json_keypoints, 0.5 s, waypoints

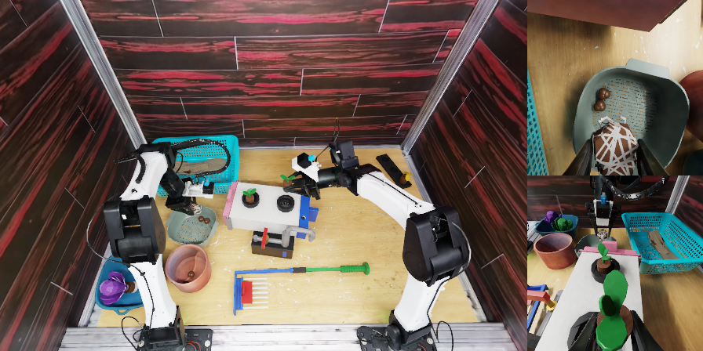R 387 -21 212, 6 93 -36, 100 -6 2, 26. L 371 292 117, -7 -30 -95, -100 3 7, 41. Camera -117 52 882, 63 0 -78, -1 -100 -1
{"right": {"points": [379.7, -132.8, 254.8, 364.1, -19.6, 211.6, 410.4, -22.3, 212.5]}, "left": {"points": [379.2, 327.2, 231.7, 340.4, 292.5, 119.4, 400.8, 290.8, 115.4]}}

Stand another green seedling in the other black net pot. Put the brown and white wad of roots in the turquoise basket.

{"right": {"points": [363.2, -130.0, 241.1, 353.1, -17.4, 199.4, 373.3, -17.5, 199.3]}, "left": {"points": [485.7, 309.3, 272.9, 509.6, 259.4, 164.9, 538.5, 279.6, 167.8]}}
